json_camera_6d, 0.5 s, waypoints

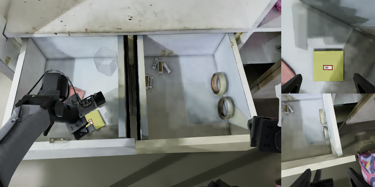R 299 75 472, 12 -14 98, 99 7 -11, 65. L -185 85 692, 30 22 93, 49 80 -35, 92. Camera 728, 2 -42 -91
{"right": {"position": [0.299, 0.075, 0.472], "rotation": [0.057, -0.987, -0.151, 0.991, 0.074, -0.114], "gripper": 0.065}, "left": {"position": [-0.185, 0.085, 0.692], "rotation": [0.817, -0.561, -0.133, 0.492, 0.799, -0.347], "gripper": 0.092}}

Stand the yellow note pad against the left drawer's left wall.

{"right": {"position": [0.282, 0.073, 0.453], "rotation": [0.043, -0.964, -0.263, 0.999, 0.050, -0.017], "gripper": 0.066}, "left": {"position": [-0.185, 0.085, 0.691], "rotation": [0.817, -0.561, -0.133, 0.492, 0.799, -0.347], "gripper": 0.092}}
